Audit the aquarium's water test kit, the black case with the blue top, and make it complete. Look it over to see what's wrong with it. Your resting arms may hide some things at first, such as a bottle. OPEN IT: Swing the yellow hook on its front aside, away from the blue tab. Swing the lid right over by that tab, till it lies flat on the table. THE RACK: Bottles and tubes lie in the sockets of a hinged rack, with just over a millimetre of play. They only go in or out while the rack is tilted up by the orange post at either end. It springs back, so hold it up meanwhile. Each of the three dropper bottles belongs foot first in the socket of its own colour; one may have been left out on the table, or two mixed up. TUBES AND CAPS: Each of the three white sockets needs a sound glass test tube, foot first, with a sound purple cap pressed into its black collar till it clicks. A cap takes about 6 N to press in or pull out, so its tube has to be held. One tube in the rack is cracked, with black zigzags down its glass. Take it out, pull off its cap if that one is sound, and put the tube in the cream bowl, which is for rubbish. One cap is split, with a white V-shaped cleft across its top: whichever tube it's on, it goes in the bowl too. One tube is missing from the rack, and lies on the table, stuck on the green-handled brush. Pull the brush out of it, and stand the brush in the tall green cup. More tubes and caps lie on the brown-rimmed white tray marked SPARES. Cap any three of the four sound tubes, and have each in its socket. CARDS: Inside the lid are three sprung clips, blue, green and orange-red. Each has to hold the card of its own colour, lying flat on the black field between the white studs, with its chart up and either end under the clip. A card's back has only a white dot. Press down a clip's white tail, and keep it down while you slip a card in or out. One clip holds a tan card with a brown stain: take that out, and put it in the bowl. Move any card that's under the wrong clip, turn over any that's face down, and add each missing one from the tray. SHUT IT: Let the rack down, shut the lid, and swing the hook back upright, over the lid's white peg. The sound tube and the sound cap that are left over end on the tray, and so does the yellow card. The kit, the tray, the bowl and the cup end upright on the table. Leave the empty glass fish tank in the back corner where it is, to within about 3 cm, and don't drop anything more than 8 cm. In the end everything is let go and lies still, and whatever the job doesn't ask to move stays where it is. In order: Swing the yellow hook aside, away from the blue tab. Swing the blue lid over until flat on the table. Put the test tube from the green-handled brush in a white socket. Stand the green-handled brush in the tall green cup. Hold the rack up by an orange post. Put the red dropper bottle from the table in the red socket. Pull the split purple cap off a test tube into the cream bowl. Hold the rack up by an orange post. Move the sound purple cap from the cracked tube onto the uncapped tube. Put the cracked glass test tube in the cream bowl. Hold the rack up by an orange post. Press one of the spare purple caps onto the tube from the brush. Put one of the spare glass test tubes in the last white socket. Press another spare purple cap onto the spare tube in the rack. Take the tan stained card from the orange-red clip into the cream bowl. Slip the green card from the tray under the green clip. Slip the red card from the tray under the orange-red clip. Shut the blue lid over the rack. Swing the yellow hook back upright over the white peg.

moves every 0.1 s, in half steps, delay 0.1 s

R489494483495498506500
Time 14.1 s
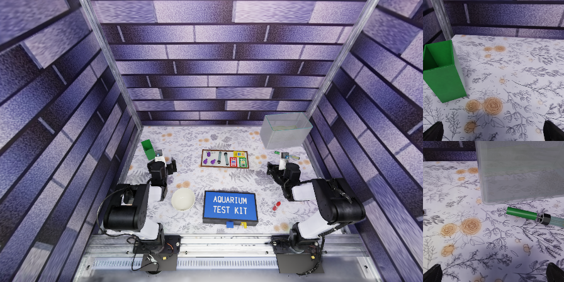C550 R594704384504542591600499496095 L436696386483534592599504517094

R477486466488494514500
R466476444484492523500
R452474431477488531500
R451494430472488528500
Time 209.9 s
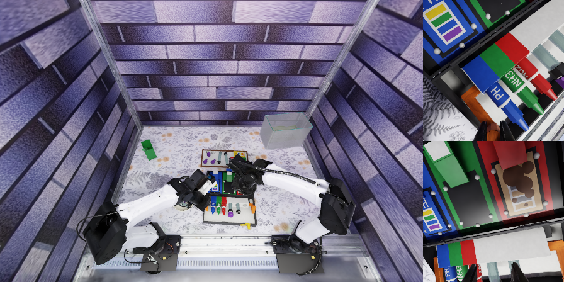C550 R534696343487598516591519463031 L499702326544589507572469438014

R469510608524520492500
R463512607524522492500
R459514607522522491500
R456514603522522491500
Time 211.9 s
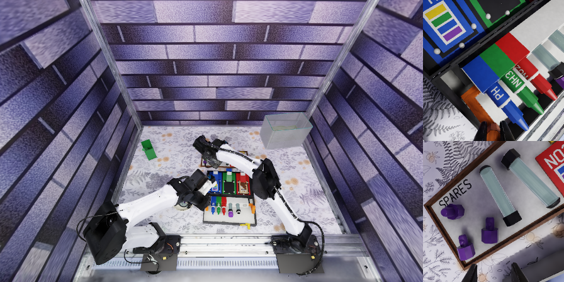C550 R504704388506590543576523440031 L499702326544589507572469438014

R489526512503504490500
R496526507503504490500
R502526501501502489500
R502524501501502489500
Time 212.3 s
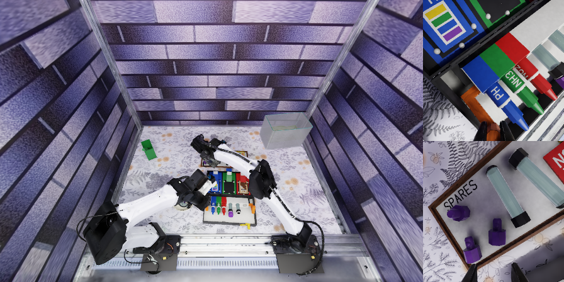C550 R503704390507590543576523439031 L499702326544589507572469438014

R499522502503500490500
R498524504503500490500
R499526502503500490500
R499522502502500492500
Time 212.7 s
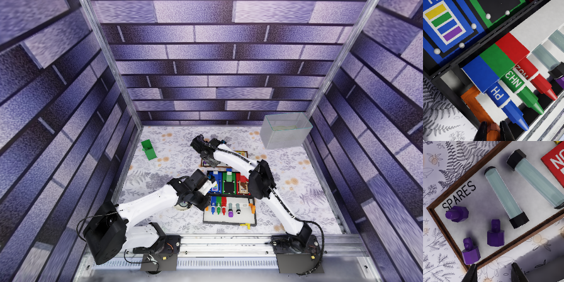C550 R503705390509590544576522439031 L499702326544589507572469438014

R502514501
R500500504
R500492504
R498494504
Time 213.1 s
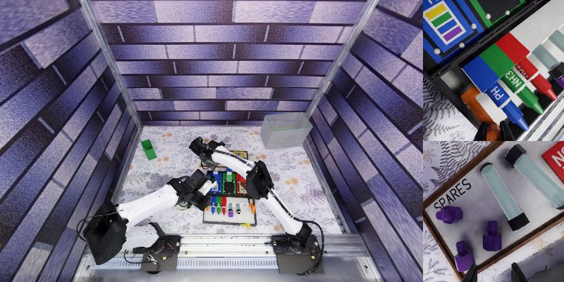C550 R503707390512589544577521439031 L499702326544589507572469438014

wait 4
R501512503
R502522505
R503534508
R503544511
